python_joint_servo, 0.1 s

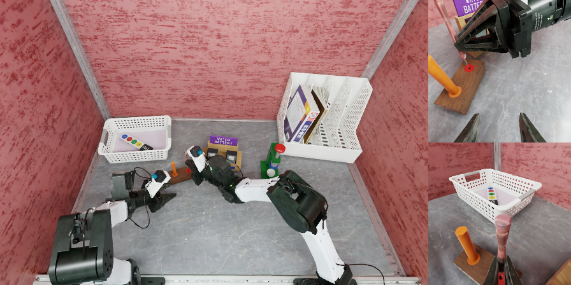R joints 47 130 78 37 -4 -1, 420 153 98, 61 74 -27, 77 -63 2, 10. L joints 8 83 27 8 54 42, 308 217 80, 51 -74 -45, -82 -57 0, 45. Camera -128 71 884, 64 -2 -77, 0 -100 2
right.servo_j([0.817, 2.264, 1.354, 0.638, -0.072, -0.014])
right.gripper.move(0.010)
left.servo_j([0.145, 1.444, 0.464, 0.138, 0.939, 0.741])
left.gripper.move(0.045)

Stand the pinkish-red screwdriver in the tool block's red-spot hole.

right.servo_j([0.816, 2.275, 1.347, 0.654, -0.073, -0.015])
right.gripper.move(0.000)
